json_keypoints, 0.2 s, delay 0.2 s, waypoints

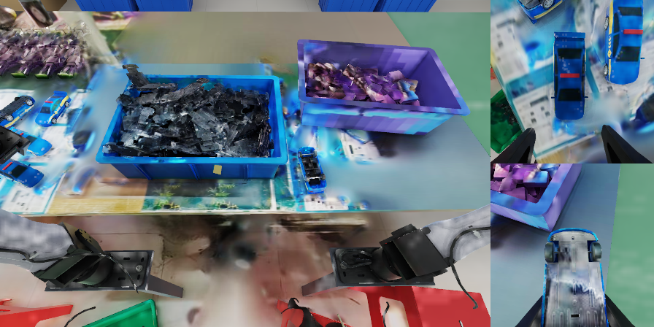R 246 -668 145, 68 16 -71, 23 -97 0, 50. L 222 556 92, 16 36 -92, 93 -38 2, 69. Camera -84 0 556, 54 -2 -84, -1 -100 1
{"right": {"points": [164.8, -687.6, 230.7, 238.3, -634.2, 144.9, 254.6, -702.2, 145.0]}, "left": {"points": [202.6, 513.7, 202.6, 263.5, 539.5, 93.0, 180.9, 573.3, 91.4]}}

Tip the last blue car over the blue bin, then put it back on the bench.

{"right": {"points": [167.3, -677.1, 230.2, 244.4, -642.9, 143.7, 250.8, -669.6, 143.2]}, "left": {"points": [203.6, 507.5, 205.7, 275.9, 529.7, 97.0, 172.6, 572.8, 94.7]}}
